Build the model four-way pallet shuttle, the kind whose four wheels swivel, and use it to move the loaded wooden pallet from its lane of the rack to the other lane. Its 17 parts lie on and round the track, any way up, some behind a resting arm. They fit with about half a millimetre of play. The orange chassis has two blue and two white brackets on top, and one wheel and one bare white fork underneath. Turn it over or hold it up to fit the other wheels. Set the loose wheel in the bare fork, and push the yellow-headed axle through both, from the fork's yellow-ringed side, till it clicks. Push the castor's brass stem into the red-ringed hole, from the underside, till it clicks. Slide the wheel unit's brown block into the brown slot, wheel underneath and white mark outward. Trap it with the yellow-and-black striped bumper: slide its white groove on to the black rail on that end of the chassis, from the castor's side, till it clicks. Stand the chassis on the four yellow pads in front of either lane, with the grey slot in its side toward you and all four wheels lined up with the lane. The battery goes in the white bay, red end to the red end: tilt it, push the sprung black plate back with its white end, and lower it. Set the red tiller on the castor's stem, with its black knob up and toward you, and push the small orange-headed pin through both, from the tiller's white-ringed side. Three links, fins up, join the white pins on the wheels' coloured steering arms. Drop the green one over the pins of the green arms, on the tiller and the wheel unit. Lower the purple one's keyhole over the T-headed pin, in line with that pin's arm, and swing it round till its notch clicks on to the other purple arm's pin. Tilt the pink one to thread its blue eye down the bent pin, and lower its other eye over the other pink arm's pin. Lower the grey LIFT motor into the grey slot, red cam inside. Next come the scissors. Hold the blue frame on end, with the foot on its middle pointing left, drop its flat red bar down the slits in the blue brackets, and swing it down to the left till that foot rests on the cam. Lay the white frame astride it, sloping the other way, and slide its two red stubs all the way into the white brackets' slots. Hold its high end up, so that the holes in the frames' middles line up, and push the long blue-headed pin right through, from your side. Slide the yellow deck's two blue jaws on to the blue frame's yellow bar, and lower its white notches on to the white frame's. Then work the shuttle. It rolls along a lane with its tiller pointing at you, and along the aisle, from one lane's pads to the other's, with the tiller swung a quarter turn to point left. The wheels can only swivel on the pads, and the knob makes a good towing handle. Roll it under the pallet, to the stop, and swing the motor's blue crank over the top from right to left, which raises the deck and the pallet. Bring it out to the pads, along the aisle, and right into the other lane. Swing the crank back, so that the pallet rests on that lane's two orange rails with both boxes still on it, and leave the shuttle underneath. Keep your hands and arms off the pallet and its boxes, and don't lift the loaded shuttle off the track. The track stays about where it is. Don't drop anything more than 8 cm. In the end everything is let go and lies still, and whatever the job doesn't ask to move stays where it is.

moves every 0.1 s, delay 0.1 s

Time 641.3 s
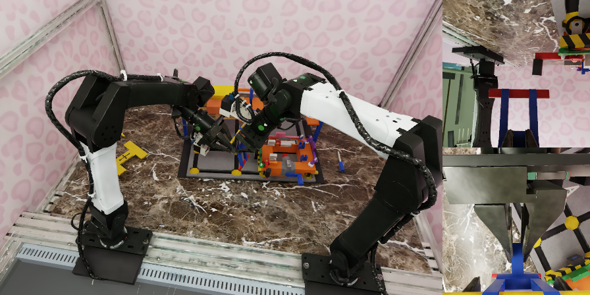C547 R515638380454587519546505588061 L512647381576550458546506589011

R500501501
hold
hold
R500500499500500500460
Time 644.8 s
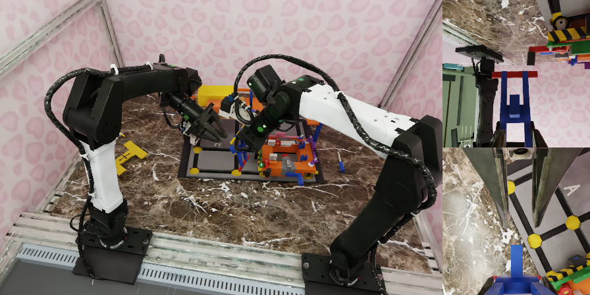C547 R515639380454587519547505588038 L504641387576551460546503589023

L498501499
hold
hold
hold
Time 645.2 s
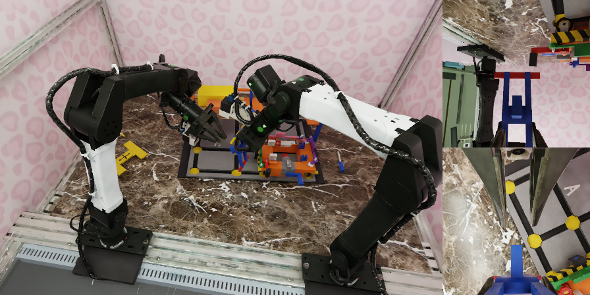C547 R515639380454587519547505588038 L503641387576551459546505589023

hold
hold
R511499508499496499490 L502503496507505500500
R523498516499493497490 L504505492514509501500
R534497521498490497490 L504507491518512502500
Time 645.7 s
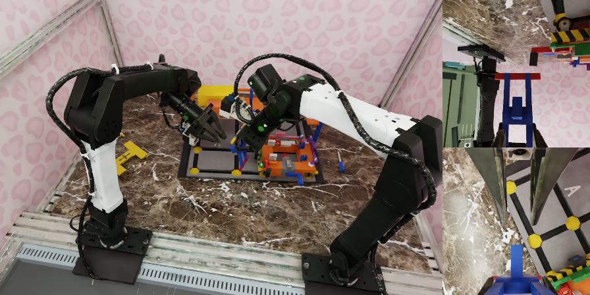C547 R516637381454587519546505589038 L503641386575551458547503588023

R538504520495487496490 L504507492521512502500
R533510511493484495490 L502506495521511502500
R532511507493483497490 L500504497522510502500
R534510504493482500490 L500502497523511501500
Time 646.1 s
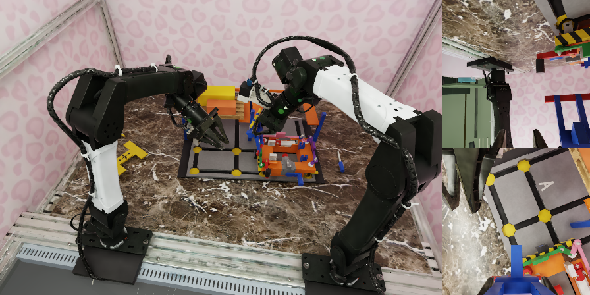C547 R528633391454587517540503592038 L505644384570557457556493582023

R532510503493483501490 L500501497522510501500
R535512503494484503490 L500502497522511501500
R534514501494483505490 L500503498523511501500
R531515499494484507490 L500503498522511501500
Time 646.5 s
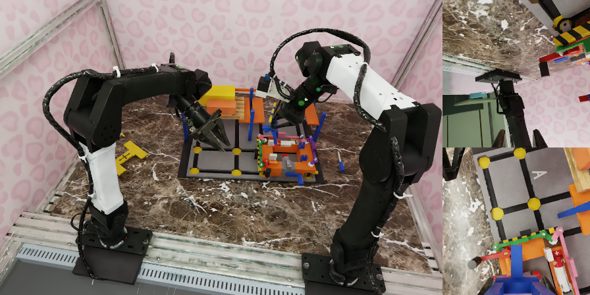C547 R541633396452587511528503596038 L505644382565564459565481574023

R532515500495485509490 L499502499522511501500
R532516499497486511490 L499502499522511501500
R530515498497487511490 L499502500522510501500
R532515498499488512490 L499502500523511501500
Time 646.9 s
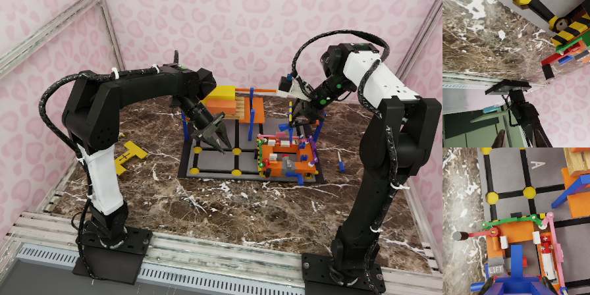C547 R554635400445583507518503598038 L506645381561570463572471563023

R531515498501489514490 L499502500524512501500
R525514495500490513490 L499503501522511502500
R520515494500492513490 L499503501523512502500
R516516494500493512490 L499502502525513502500
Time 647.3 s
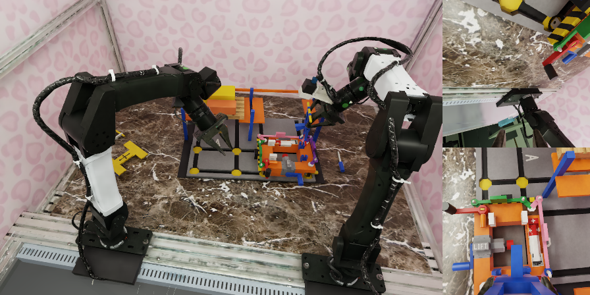C547 R568638403438578509511497599038 L507645380557576468579462549023

R506519493498494510490 L500500503528515501500
R499524492495496508490 L500499504530516501500
R494522490493497507490 L500498505530516501500
R493520490492499506490 L501498507530516501500
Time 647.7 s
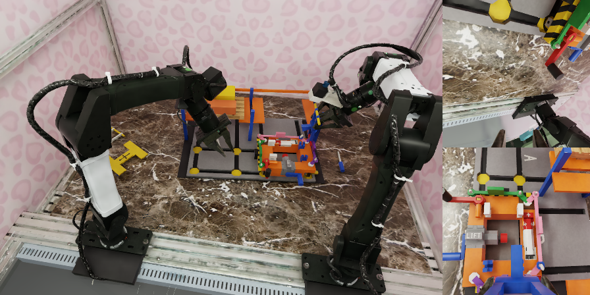C547 R572640403434575511506491599038 L508645379552582475585455528023

R494516492492499506490 L501497508531516501500
R494514492491500506490 L501496509531516501500
R494514492491500506490 L501494509531516501500
R494514491490500505490 L502492511531516501500
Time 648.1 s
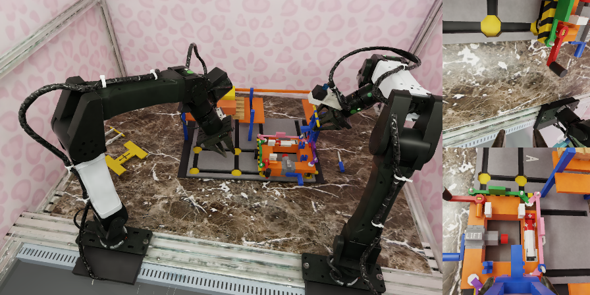C547 R571641403433574510505491599038 L508645378547587485588453503023

R495513491491500504490 L503491512532516501500
R496507492493500503490 L504490512532515501500
R497502494496500502490 L506490514532515501500
R498499496 L508490516532515500500
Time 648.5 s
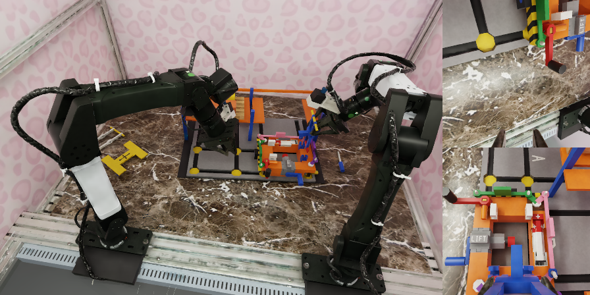C547 R570645402431572506505498600038 L510643378544590496587456477023

R499499498 L513492520533514500500
L517493522533514500500
L524495524534514499500
L528497527534513499500
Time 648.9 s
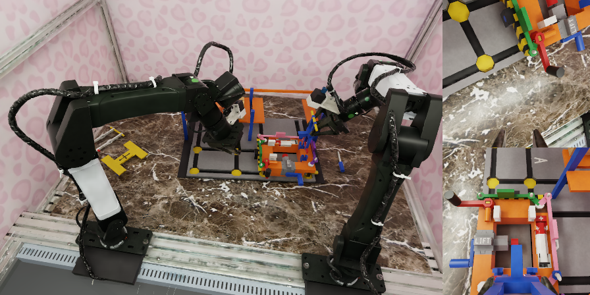C547 R570644401430571504506499600038 L513643379543590509582466454023

L532502528534512499500
L536506528534512500500
L538506527534511500500
L540503527535511499500
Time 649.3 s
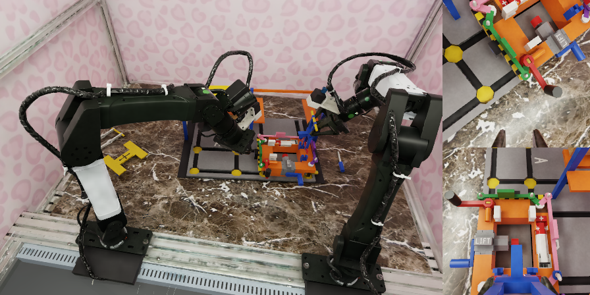C547 R570644401430571504506499600038 L522646382544587523573481434023

L540500525535510498500
L539498523536509498500
L539496520536508498500
L538494518536507498500
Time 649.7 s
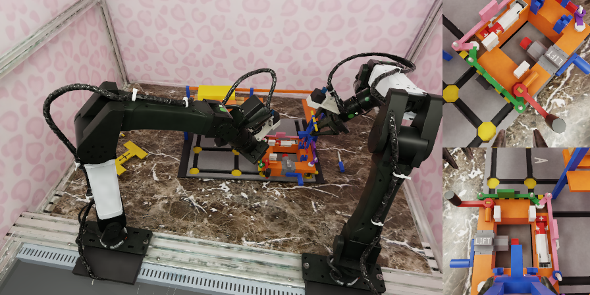C547 R570644401430571504506499600038 L532652385546581537562501421023

L537492516536506498500
L535491514536505497500
L533490510536504497500
L531489507536503497500
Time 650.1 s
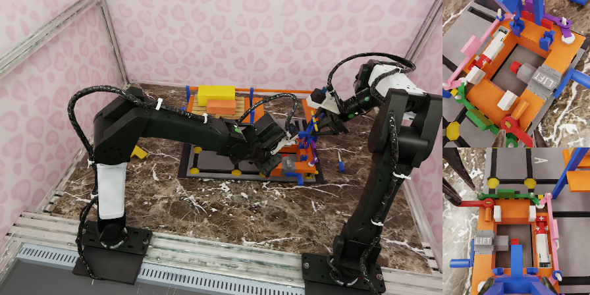C547 R570644401430571504506499600038 L543656385549571550550524417023

L529488503536502497500
L526486501535500497500
L517482504528498495500
L512480504525496495500
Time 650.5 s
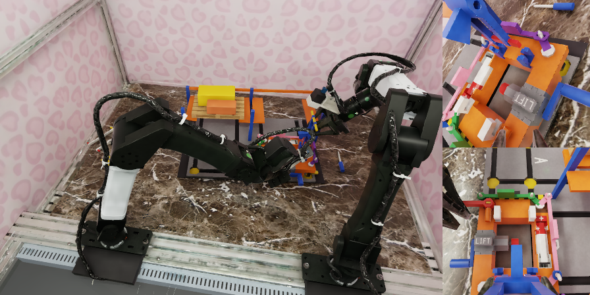C547 R570644401430571504506499600038 L551661381552559562539548421023

L508479504523495494500
L508482501522494494500
L506487498519495495500
L503487498517494495500
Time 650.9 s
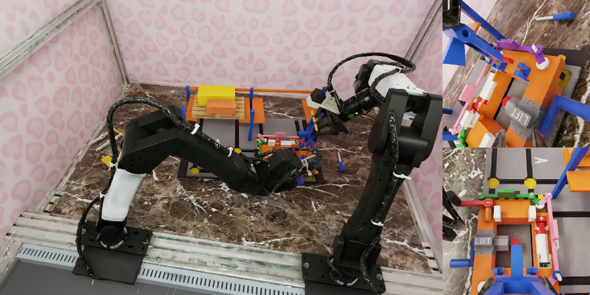C547 R570644401430571504506499600038 L555661380553548569536561430023

L500485500515493494500
L499484500514493494500
L499485499514493494500
L498486499512494494500
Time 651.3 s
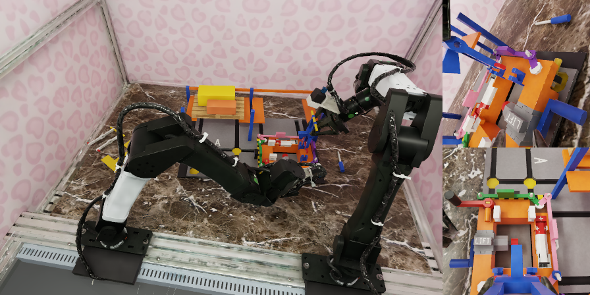C547 R570644401430571505506499600038 L557661378553542574534569436023

L496487501509494494500
L495486503507493493500
L495485505506493492500
L495486504505493493500
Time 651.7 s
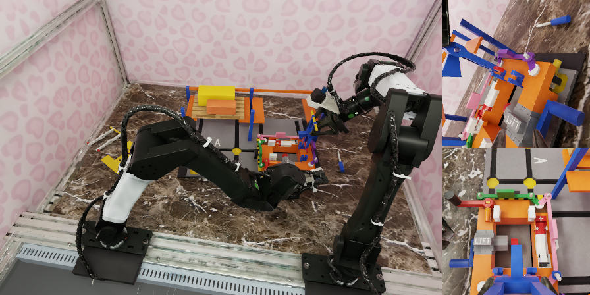C547 R570644401430571505506499600038 L558661377553538575533573440023

L495487503505494493500
L495487503504494493500
L496488503504495494500
L498489503503496494500
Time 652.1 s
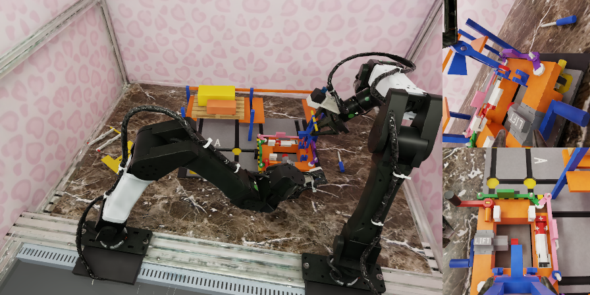C547 R570644401430571505506499600038 L557660377552536578536573442023

L499490502502497495500
L499494501501498497500
L500497500
hold
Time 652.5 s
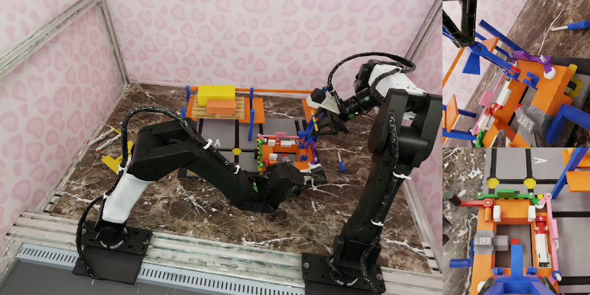C547 R570644401430571505506499600038 L556658378551531580541573446023

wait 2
R499503499
R497505499
R497507499500499500490
R496509497
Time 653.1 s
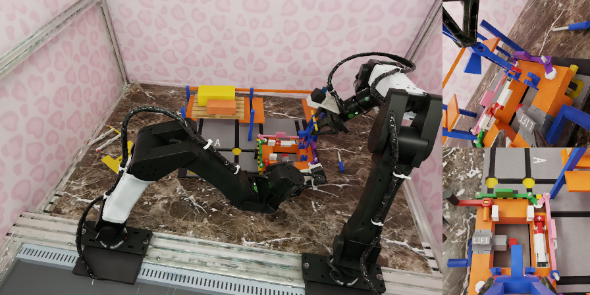C547 R570644402430572505506498600038 L556658378551531580541573446023

R496509496
R496508496
R496506496
R496506496
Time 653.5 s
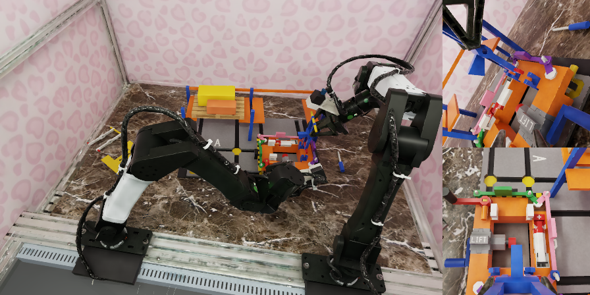C547 R570646402430572506505497600038 L556658378551531580541573446023

R496507496
R496506496
R496506496
R496507495
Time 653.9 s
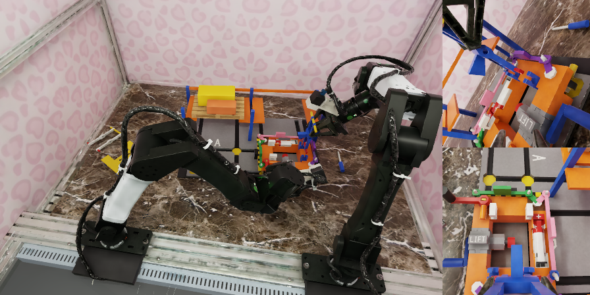C547 R570646402431572506505497600038 L556658378550532580541573446023

R496507495
R496507495
R496506496
R496507495
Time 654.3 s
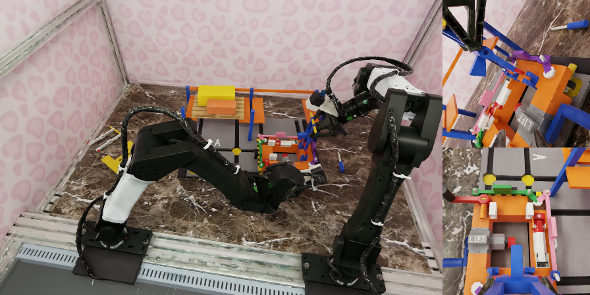C547 R570647402431572506505497600038 L556658378551532580540573445023

R496506495
R496506495
R496505496
R496504496
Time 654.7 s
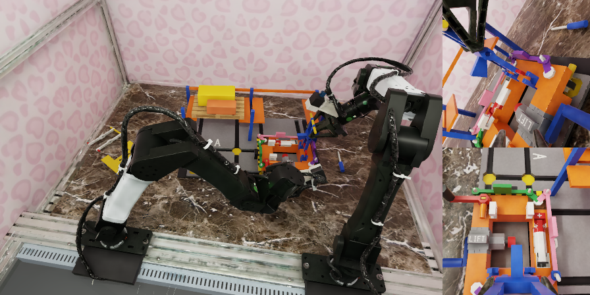C547 R570648402430572506505497600038 L556658378551532580541573445023

R497504496
R498504496
R499501497
hold
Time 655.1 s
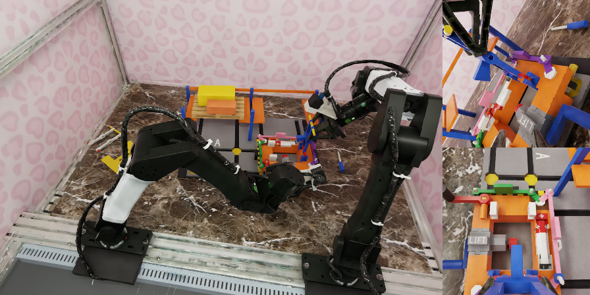C547 R569649401430571504505499600038 L556658378551532580541573445023

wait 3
R500494498
R500489497
R500486497
R500483497
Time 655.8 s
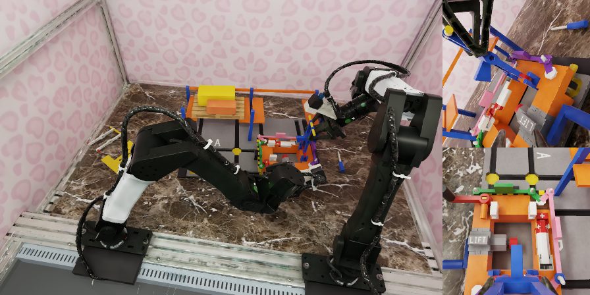C547 R569649401430572504505499600038 L556658378551532580541573445023

R500484498
R500486499
R500488500
R500488500
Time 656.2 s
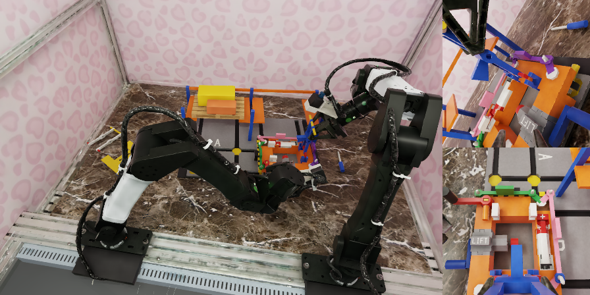C547 R569648400430572503505501600038 L556658378551532580541573445023

R500488500
R500490500
R501492501
R501495501
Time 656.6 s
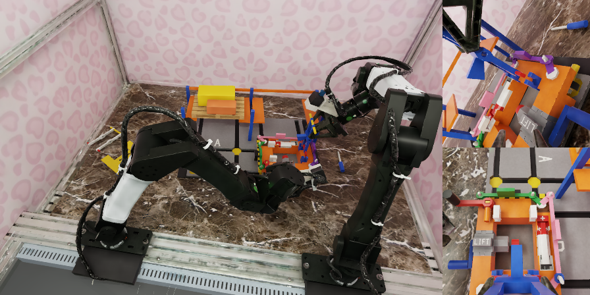C547 R569646400430572503504500600038 L556658378551532580541573445023

R501497502
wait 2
R501502501
R501504501
R501505501
R501506501
R501508501
R500509501
R500509501
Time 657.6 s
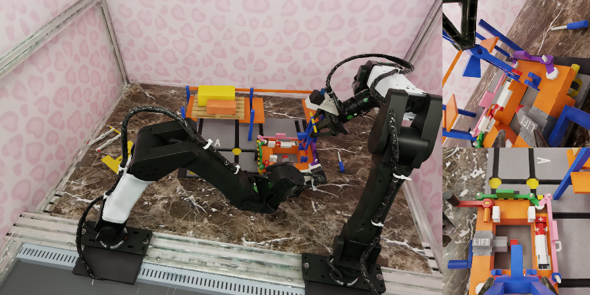C547 R569645400430572504505499600038 L556658378551532580541573445023

R500508500
R501507500
R501507500
R500507500
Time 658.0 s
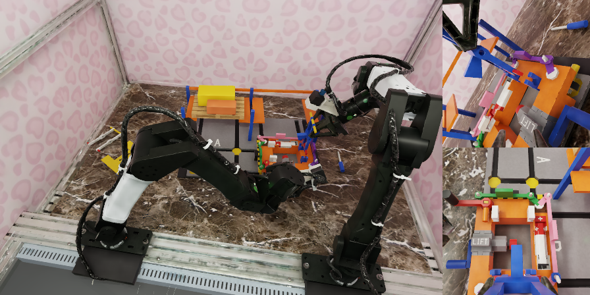C547 R569646400431572504504499600038 L556658378551532580541573445023

R500505500
R500503500
hold
hold
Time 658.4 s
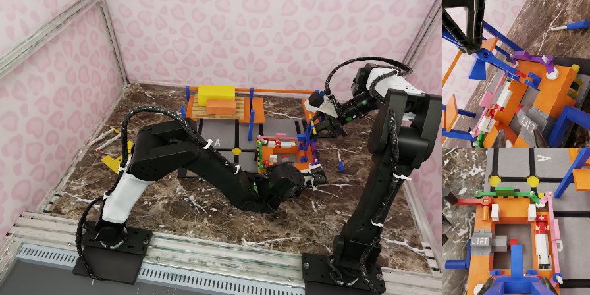C547 R569647400430572504504499600038 L556658378551532580541573445023

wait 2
R500498498
R501496497
R501495497
R500493497
R500493497
R501493497
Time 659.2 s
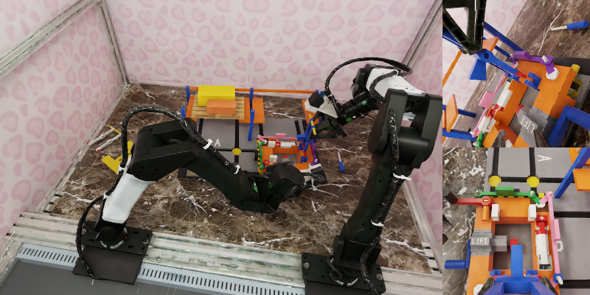C547 R569647400430572504504499600038 L556658378551532580541573445023

R501493498
R501493498
R501494499
R501494499
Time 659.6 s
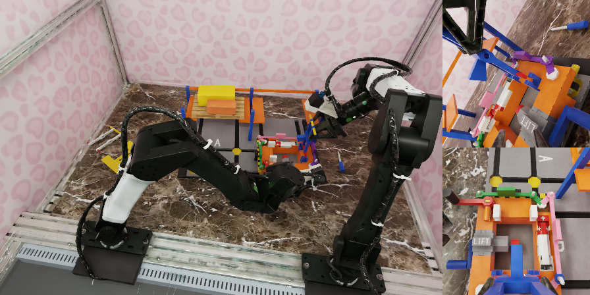C547 R569647399430572503504499600038 L556658378551532580541573445023

R501494499
R501494500
R500496500
R500498501
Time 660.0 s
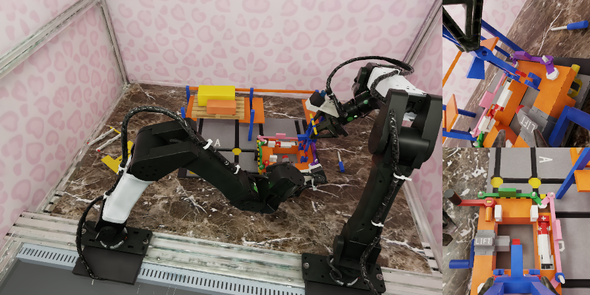C547 R569646399430572503504499600038 L556658378551532580541573445023

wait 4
R500503500
R500505500
R500507501
R500509501
R500508500
R500508500
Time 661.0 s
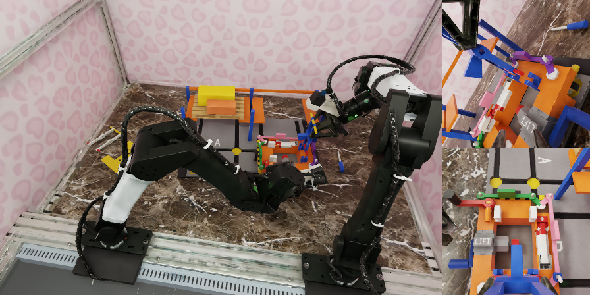C547 R569645399430572504504499600038 L556658378551532580541573445023

R499508499
R499508499
R499508499
R500506500
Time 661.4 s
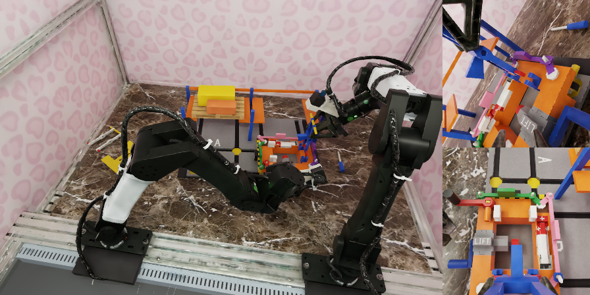C547 R569646399430572504504499600038 L556658378551532580541573445023

R500503501
R500502501
hold
hold
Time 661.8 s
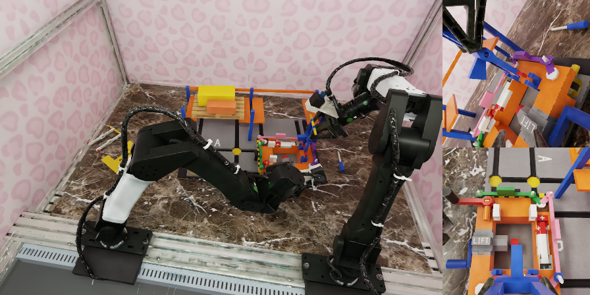C547 R569647399430572504504498600038 L556658378551532580541573445023

R500502499
hold
hold
hold
hold
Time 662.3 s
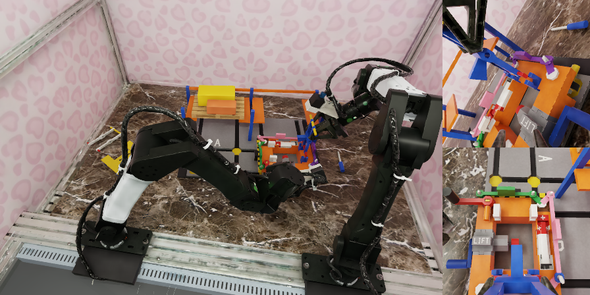C547 R569647399430572504504499600038 L556658378551532580541573445023

R500502500
R500502499
R500503499
R500503500
R500503500
R500503501
R500503501
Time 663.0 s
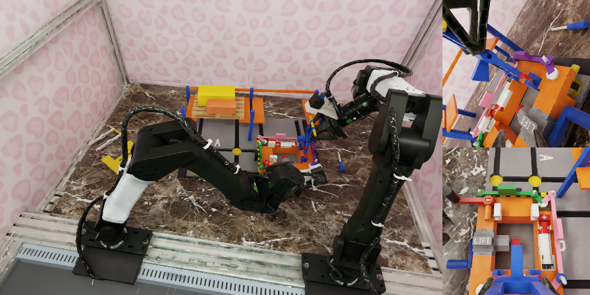C547 R569648399430571504504499600038 L556658378551532580541573445023

R500503501
R500504501
R500504501
R501504500
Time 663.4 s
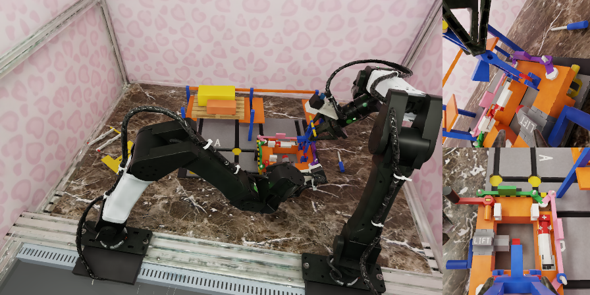C547 R569648399430571504504499600038 L556658378551532580541573445023

R501504499
R501504499
R501503499
hold
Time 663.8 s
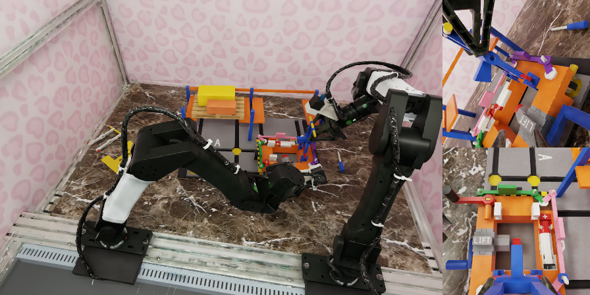C547 R569649399430571504505498600038 L556658378551532580541573445023

hold
R501502500
R501503500
R501504500
R501505500
R501505500
R501506500
R501505500
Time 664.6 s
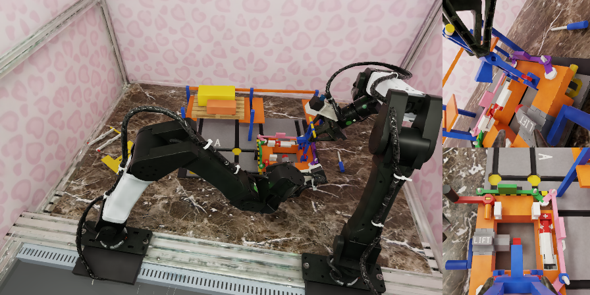C547 R569649399430571504505498600038 L556658378551532580541573445023

R501504500
R501504500
R501504500
R501504500
R501504500
R501504500
R501504500
R501503501
R502503503
R502503502
R502503502500501499490
R500503502
R498503501499500498490
R498503501
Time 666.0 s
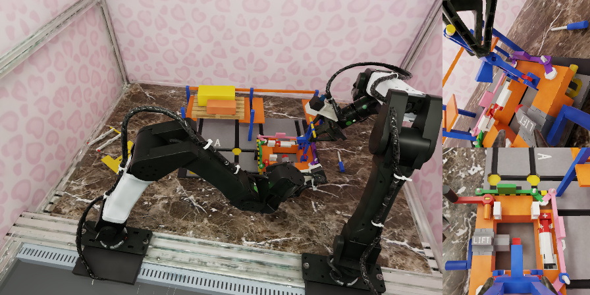C547 R569649399429571505506499600038 L556658378551532580541573445023

R497503501498499499490
R499503502
R501502503499499501490
R502503503500498501490
R502503502
R500503501502498499490
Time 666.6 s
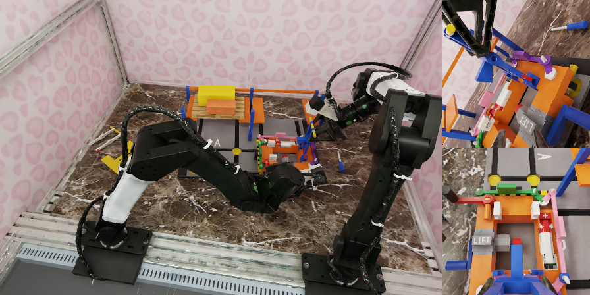C547 R570649399429570504506500600038 L556658378551532580541573445024

R499503500502497498490
R498503501501498498490
R498503501
R498503501
R498503501
R498503501
R498503501
R498503501
R498503501
R498503501
R498503501
R500502501501499499490
R501501501
R501502501501500498490
R500502500502501498490
R498502500501501497490
R496502499500501496490
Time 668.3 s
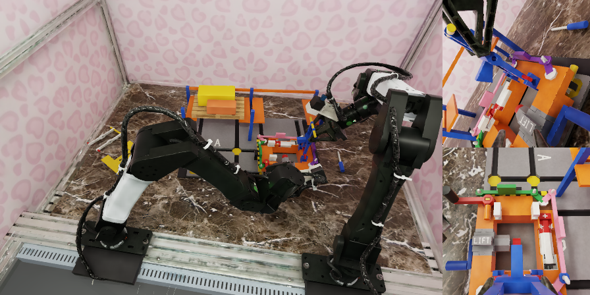C547 R570649399429570505506499600038 L556658378551532580541573445024

R496502502498500497490
R497502503497498498490
R500501503498497500490
R503501505500496501490
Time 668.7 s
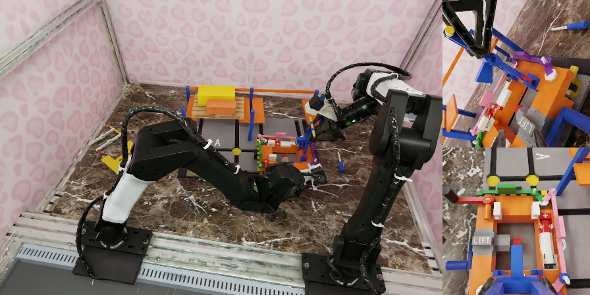C547 R569649400429570505507500600038 L556658378551532580541573445024

R503501502502496501490
R503501500504495501490
R500501498505495498490
R498502497505496497490
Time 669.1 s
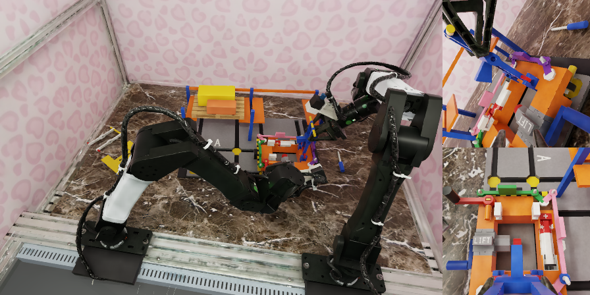C547 R569649400428569504505500600038 L556658378551532580541573445024

R498502498502498497490
R499502500500499497490
R499502501
R499502501
